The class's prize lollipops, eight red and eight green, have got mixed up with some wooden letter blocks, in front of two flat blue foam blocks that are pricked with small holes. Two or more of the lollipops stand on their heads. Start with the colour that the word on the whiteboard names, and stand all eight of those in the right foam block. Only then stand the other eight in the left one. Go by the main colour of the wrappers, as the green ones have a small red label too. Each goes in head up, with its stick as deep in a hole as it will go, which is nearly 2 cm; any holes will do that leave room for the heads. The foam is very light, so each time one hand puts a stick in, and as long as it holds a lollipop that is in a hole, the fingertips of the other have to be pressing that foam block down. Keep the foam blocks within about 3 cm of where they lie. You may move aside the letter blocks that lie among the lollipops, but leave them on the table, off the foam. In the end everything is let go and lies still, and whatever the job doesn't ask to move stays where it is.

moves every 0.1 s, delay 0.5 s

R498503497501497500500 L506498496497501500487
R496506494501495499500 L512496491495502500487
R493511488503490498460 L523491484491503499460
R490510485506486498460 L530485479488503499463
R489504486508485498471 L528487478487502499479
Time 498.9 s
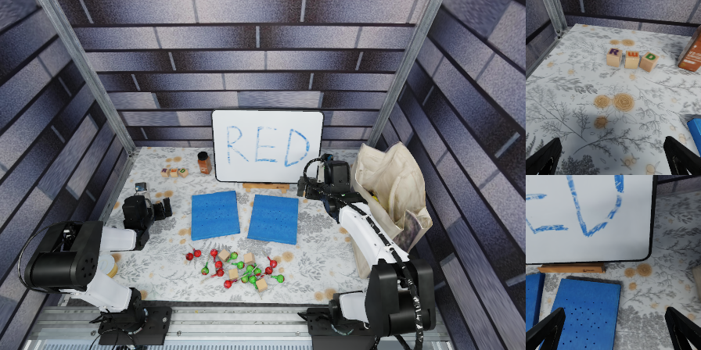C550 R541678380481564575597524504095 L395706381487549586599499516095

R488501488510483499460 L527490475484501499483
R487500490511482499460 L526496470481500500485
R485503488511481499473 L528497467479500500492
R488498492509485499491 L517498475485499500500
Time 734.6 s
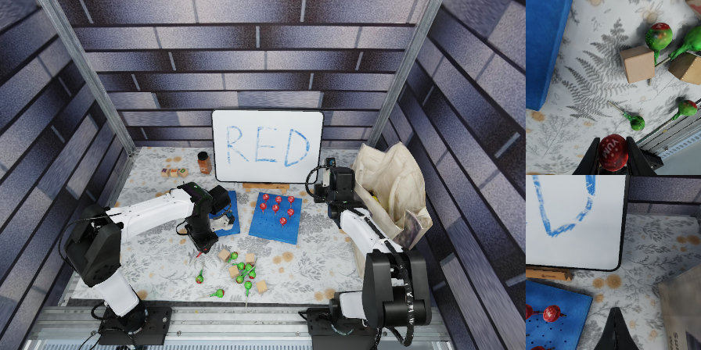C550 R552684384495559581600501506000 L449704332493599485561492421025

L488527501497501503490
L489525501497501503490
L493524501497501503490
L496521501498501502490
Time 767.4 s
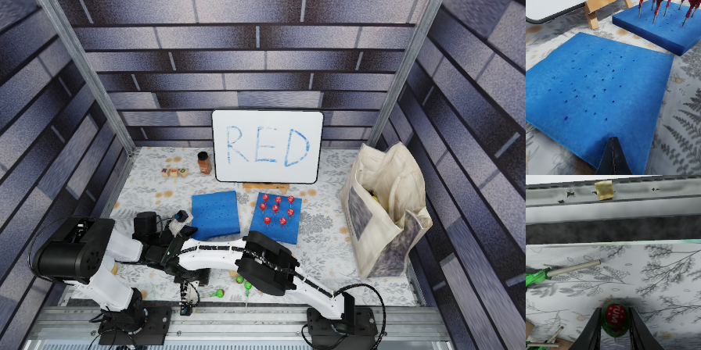C550 R445721314503600508400503506026 L436717357568550554560505420000

L498512491492499501500
L499512491492499502500
L499512491492499501500
R500494500 L499512491492499501500
R500488500 L499512491492499501500
R501472503499502502490 L499512491492499501500
R503456506498503503490 L499512491492499502500
R504445515497508509490 L499512491492499501500
R506438525495513515490 L499512491492499501500
R509437534494518520490 L499513491492499501500
R510443539493521521490 L499512491492499501500
R506453538492521522490 L499512491492499501500
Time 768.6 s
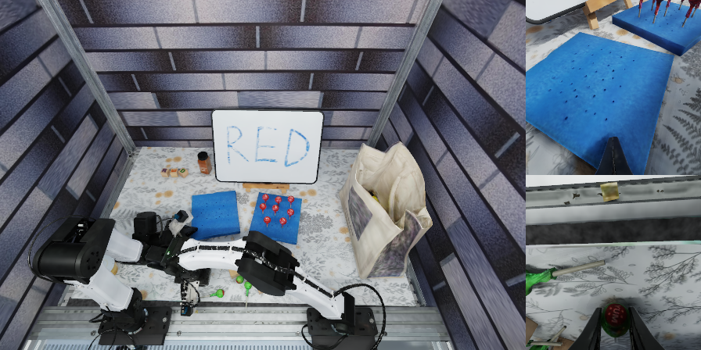C550 R446721314505600508400505506026 L436717357568550554560505420000

R501459534492520523490 L499512491492499501500
R498461532492520523490 L499512491492499501500
R496458533492520525490 L499512491492499501500
R494456534493520526490 L499512491492499501500
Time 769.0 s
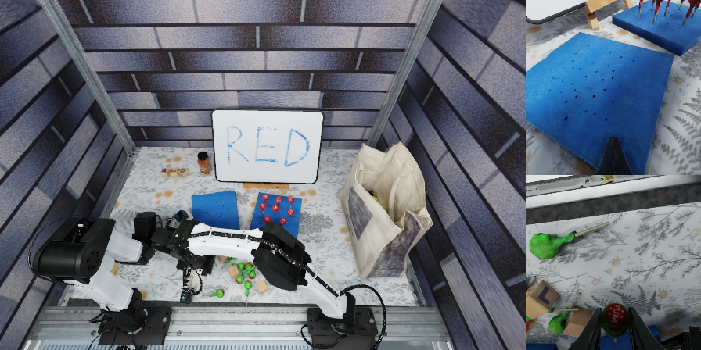C550 R449708320496600503402495517026 L436717357568550554560505420000

R494456534493520526490 L499512491492499501500
R493457534493520526490 L499512491492499501500
R492458533493520527490 L499512491492499501500
R491459533493521527490 L499512491492499501500
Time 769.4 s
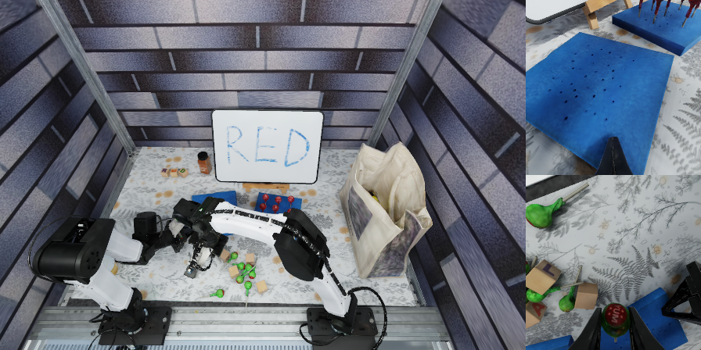C550 R453701330481598498409483538026 L436717357568550554560505420000

R491458533494521527490 L499512491492499501500
R488457534495521528490 L499512491492499501500
R488457534495521528490 L499512491492499501500
R487457535496521528490 L499512491492499501500
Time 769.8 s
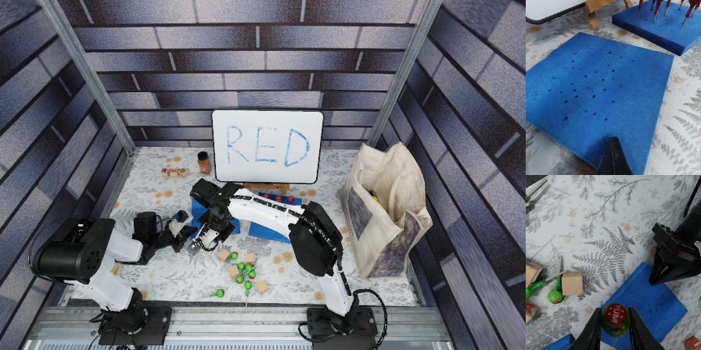C550 R454694340463593497424471558026 L436717357568550554560505420000

R487456536496521528490 L499512491492499501500
R486456536496521529490 L499512491492499501500
R486456536497521529490 L499512491492499501500
R485456536497521529490 L499512491492499501500
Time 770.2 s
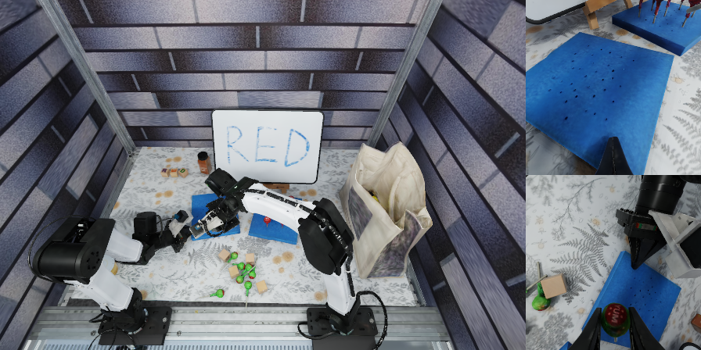C550 R455691348447585499444465575026 L436717357568550554560505420000

R485455537498522530490 L499512491492499501500
R484455537499522530490 L499512491492499501500
R485455537499522530490 L499512491492499502500
R484455538499523530490 L499512491492499501500
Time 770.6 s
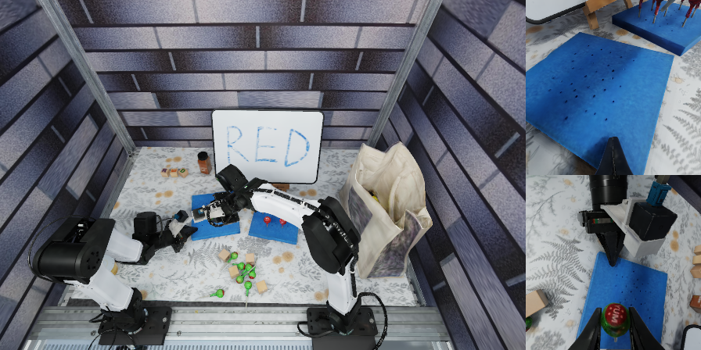C550 R454690356434575506467464587026 L436717357568550554560505420000

R485458540500524529490 L499513491492499501500
R486464541499525529490 L499513491492499501500
R485471540499525528490 L499512491492499501500
R485477538498525527490 L499512491492499501500
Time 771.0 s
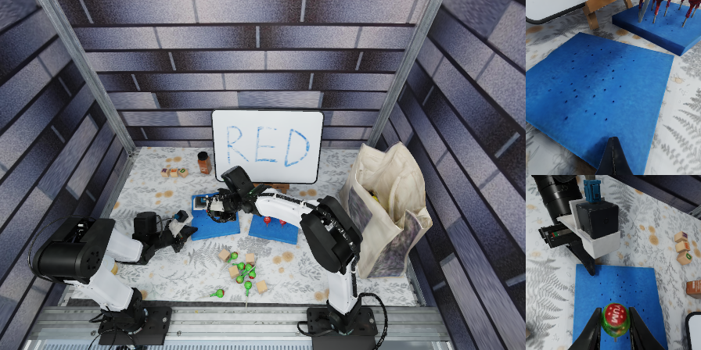C550 R451690362424563515493468594026 L436717357568550554560505420000

R485478536497524527490 L499512491492499501500
R482477532498524527490 L499512491492499501500
R482476531499524528490 L499512491492499501500
R483479530499524527490 L499512491492499501500
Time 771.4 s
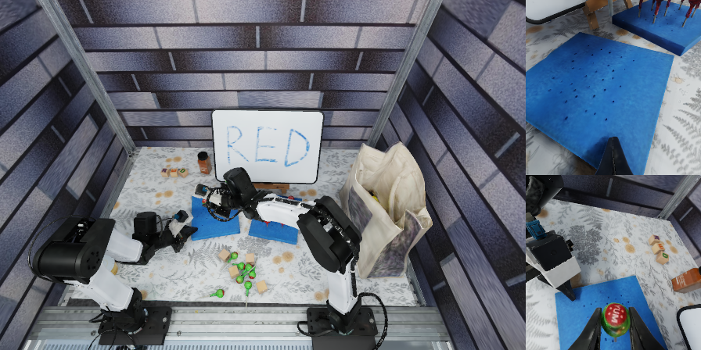C550 R448686370417548530519474595026 L436717357568550554560505420000

R484482529500523527490 L499512491492499501500
R488484527502519523490 L499512491492499501500
R490482525504514520490 L499512491492499501500
R493472522506510517490 L499512491492499501500
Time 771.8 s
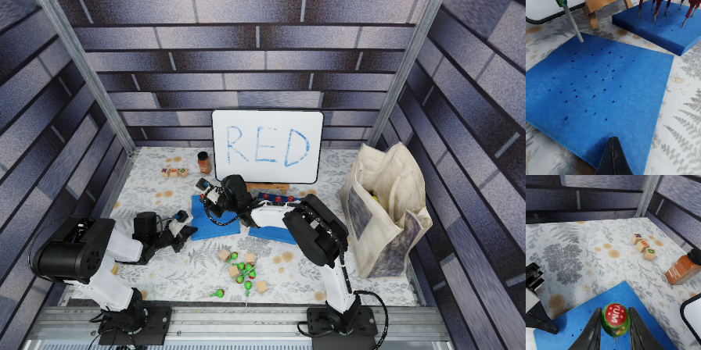C550 R444690376418537544542486590026 L436717357568550554560505420000

R494469520508507515490 L499512491492499502500
R494470518509505514490 L499512491492499501500
R494474516508504512490 L499512491492499501500
R495477514507504511490 L499512491492499501500
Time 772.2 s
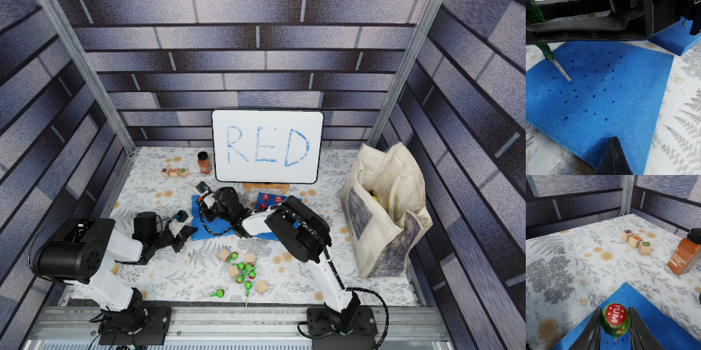C550 R439699379423532555558498581026 L436717357568550554560505420000

R496476514507504510490 L499512491492499501500
R496477513507504510490 L499512491492499501500
R496480513507503509490 L499512491492499501500
R496481512506503508490 L499512491492499501500
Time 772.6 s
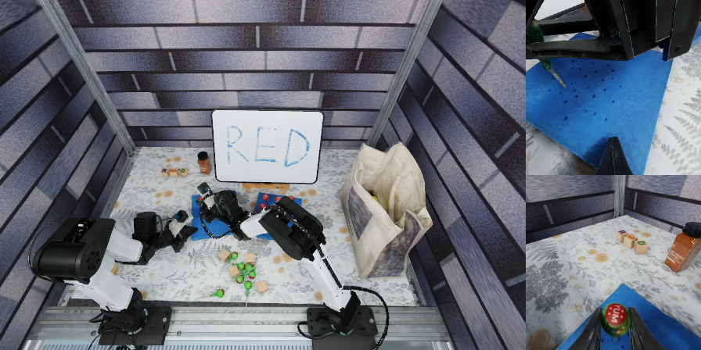C550 R439701381424528559562501579026 L436717357568550554560505420000

R497483512506503508490 L499512491492499501500
R497484511505503507490 L499512491492499501500
R498483511505503507490 L499512490492499501500
R498481512505503506490 L499512491492499502500
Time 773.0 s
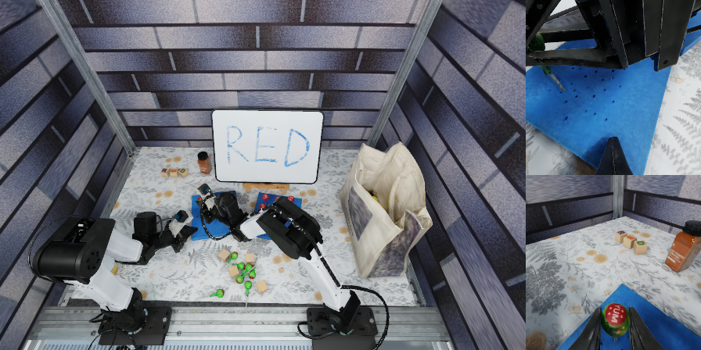C550 R438702382424525560562501578026 L436717357568550554560505420000

R498480512505503506490 L499512491492499501500
R498479512505503506490 L498513491492499501500
R498479512505503506490 L498512491492499502500
R499479511505503506490 L499512491492499501500
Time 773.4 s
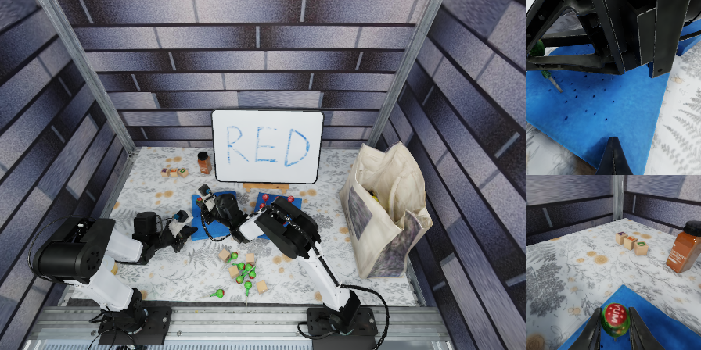C550 R438703382424524560562502578026 L436717357568550554560505420000

R499479510505503506490 L499512491492499501500
R499480509505503506490 L499512490492499501500
R499481507505502505490 L499512490492499501500
R500482507504502505490 L499512490492499501500
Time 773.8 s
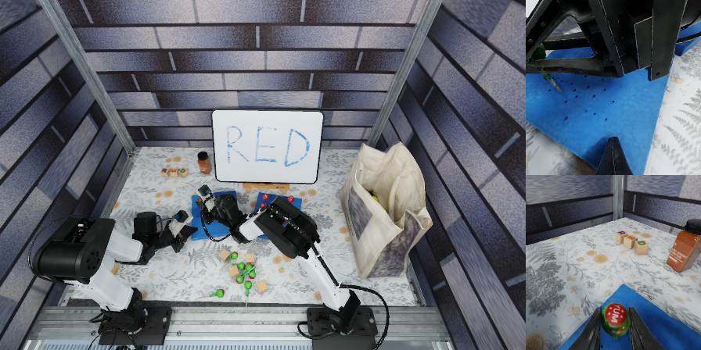C550 R438704382424524560562502578026 L436717357568550554560505420000

R501484506504502504490 L500512489492500501500
R502497501 L500512489492500501500
R503510497497499496490 L499512490492499501500
R503514495496498495490 L499512490492499501500
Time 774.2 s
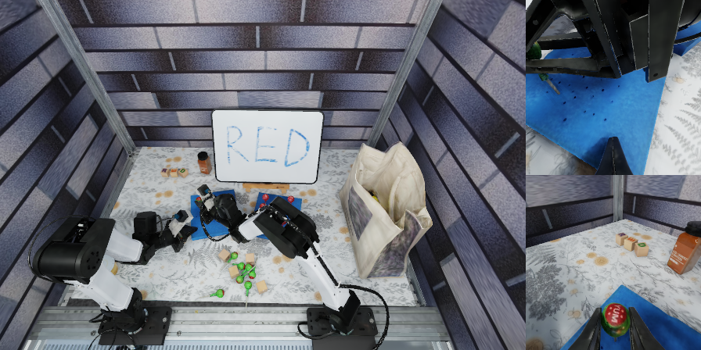C550 R437703382424522560562503578026 L436717357568550554560505420000

R502514495496498495490 L499512490492499501500
R502513495497498496490 L499512490492499501500
R502509496498499497490 L498512490492499501500
R501504497 L498512490492499501500
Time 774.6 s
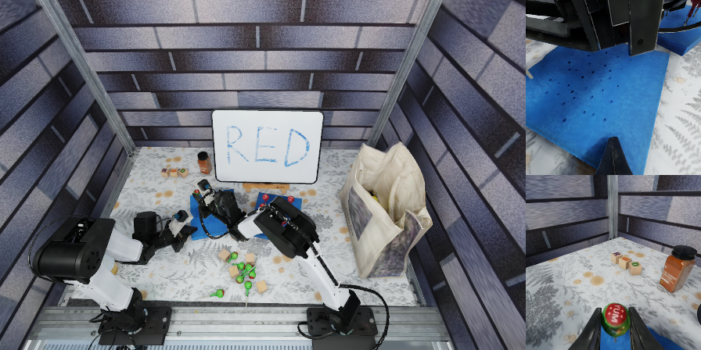C550 R436695385424512564565502576026 L436717357567550554560505420000

R499501498 L499512490492499501500
R498498498 L499512490492500501500
R499496499 L499512490492499501500
R499496499 L499512490492499501500
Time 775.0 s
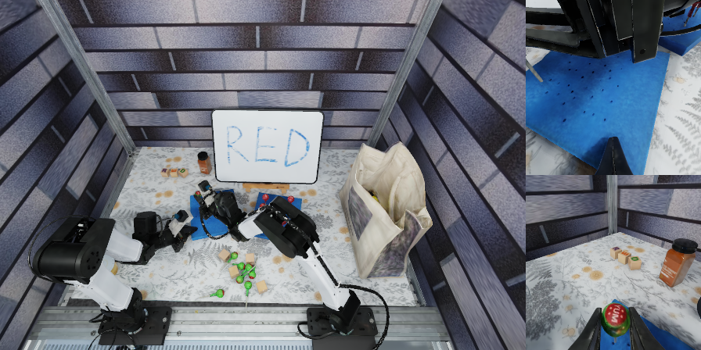C550 R437698385425516564565502576026 L436717357567550554560505420000

R499497499 L499512489492500501500
R499496499 L499512490492499501500
R499497499 L499512490492499501500
R499497500 L499512489492500501500
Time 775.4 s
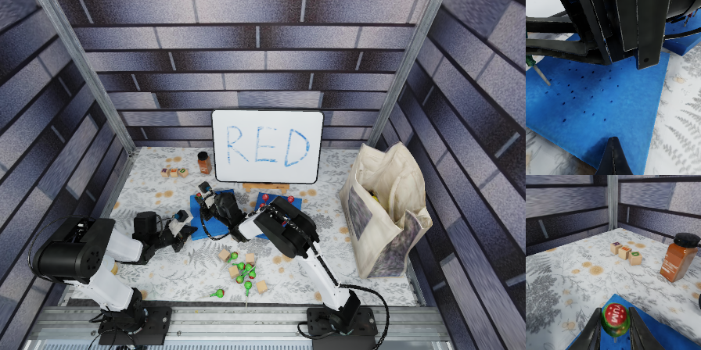C550 R437700385425518564565502576026 L436717357567550554560505420000

R497497501499500502490 L498512490492499501500
R495496504497500503490 L499512490492499501500
R495499503497500502490 L500512489492500501500
R495501503497500501490 L499512490492499501500
R497504503497500500490 L499512490492499501500
R497506502496500499490 L499512490492499501500
R498506502496500499490 L499512490492499501500
R498506502496501499490 L498512490492499501500
R498504503497501500490 L498512490492499501500
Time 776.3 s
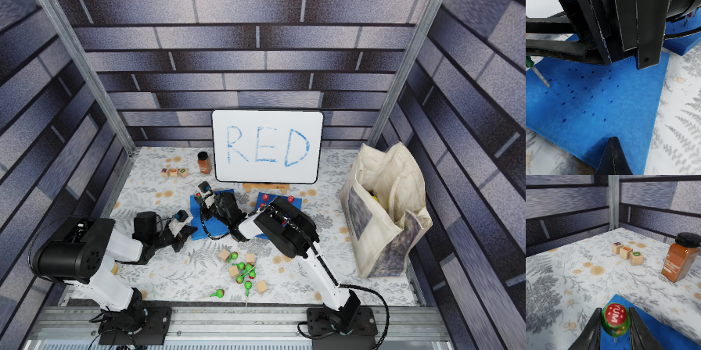C550 R437700385424518563564503576026 L436717357567550554560505420000

R498502503 L498512490492499501500
R497502503 L499512490492499501500
R496503504 L499512490492499501500
R496504505 L499512490492499501500
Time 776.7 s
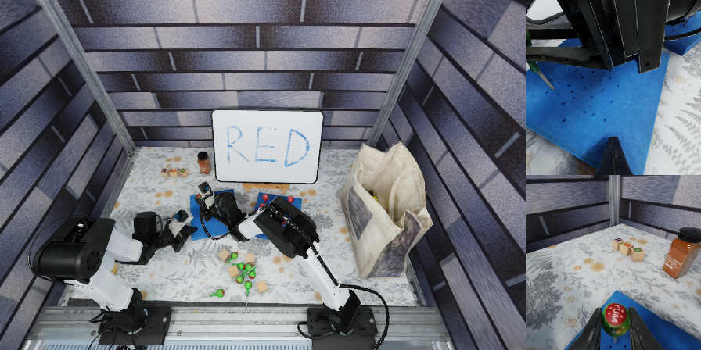C550 R437702384425521562564503577026 L436717357567550554560505420000

R495506505 L499512490492499501500
R495509505 L499512490492499501500
R494512505 L499512490492499501500
R494516505499500499490 L498512490492499501500
R494519505 L498512490492499501500
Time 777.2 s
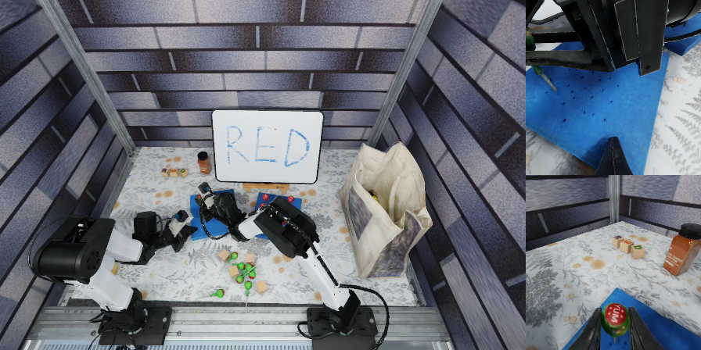C550 R437702384425522562564503576026 L436717357567550554560505420000

R495521504500500497490 L499512490492499501500
R496521503 L499512490492499501500
R496518503 L499512490492499501500
R496516503 L498512490492499501500
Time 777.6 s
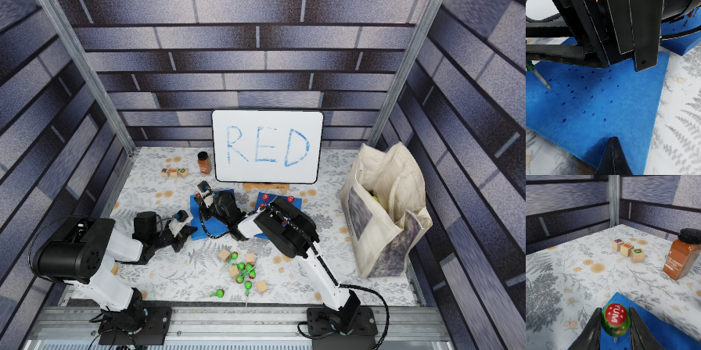C550 R436701385425520562564503577026 L436717357567550554560505420000

R497516503 L499512490492499501500
R497516502 L499512490492499501500
R497515502 L499512490492499501500
R498515502 L498512490492499501500
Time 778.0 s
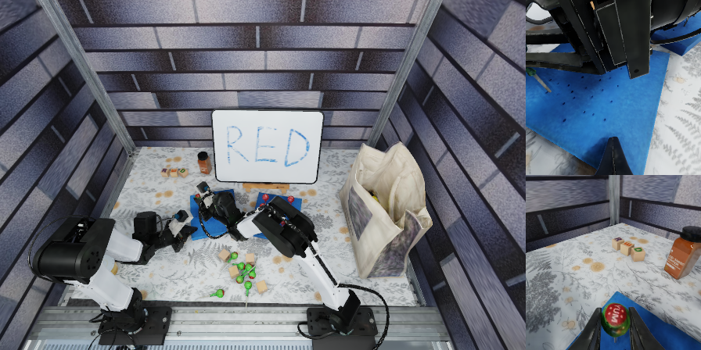C550 R436702385425521562564503577026 L436717357567550554560505420000

R500511501 L498512490492499501500
R500504501 L499512490492499501500
L499512490492499501500
L499512490492499501500
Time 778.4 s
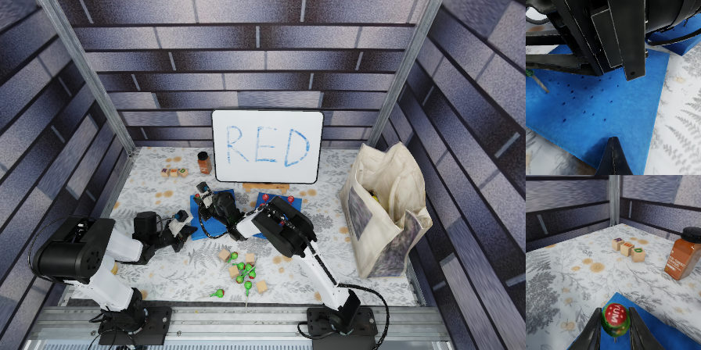C550 R435703386425520562564502577026 L436717357567550554560505420000

L498512490492499501500
L499512490492499501500
L499512490492499501500
R500499500500499500514 L499512490492499501500
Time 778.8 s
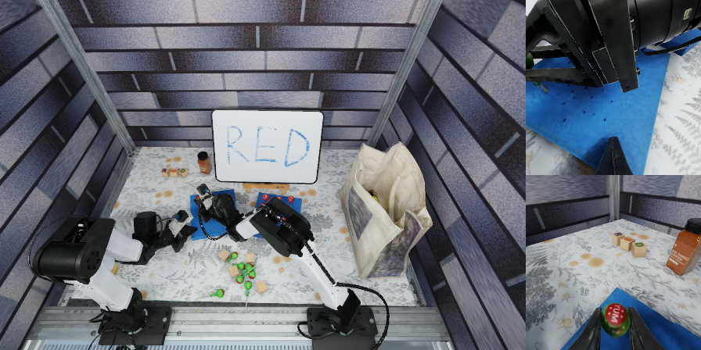C550 R435706386425522562564502577026 L436717357567550554560505420000

R500499500500499500510 L498512490492499501500
R500499500500500500508 L498512490492499501500
L499512490492499501500
L499512490492499501500
L499512490492499501500
R504497497 L498512490492499501500
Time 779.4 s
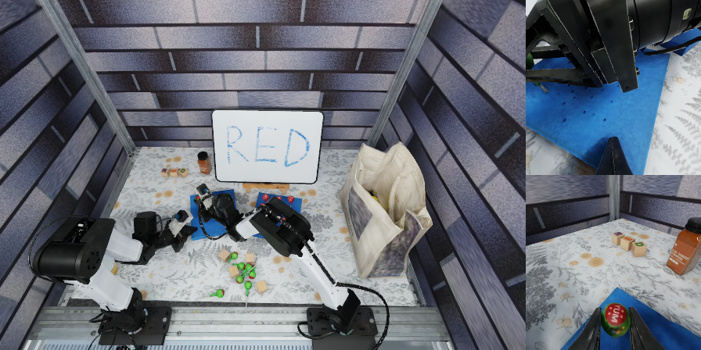C550 R435706386425522562564502577031 L436717357567550554560505420000

R507496494 L499512490492499501500
R517489484499501500500 L499512490492499501500
R525481476499501500500 L499512490492499501500
R521472481 L498512490492499501500
R517462480499503502500 L498512490492499501500
R518465474496504500500 L499512490492499501500
R522476467493505497500 L499512490492499501500
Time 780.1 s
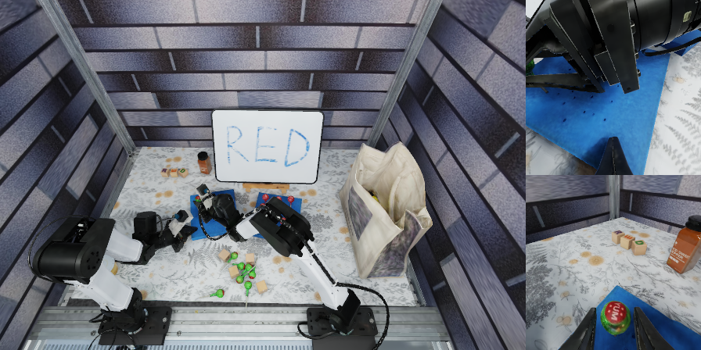C550 R436708385425524562564502577036 L436717357567550554560505420000

R524483462490506494500 L499512490492499501500
R526491461487508492500 L499512490492499501500
R527498463485509490500 L499512490492499501500
R529501462484510489500 L498512490492499501500
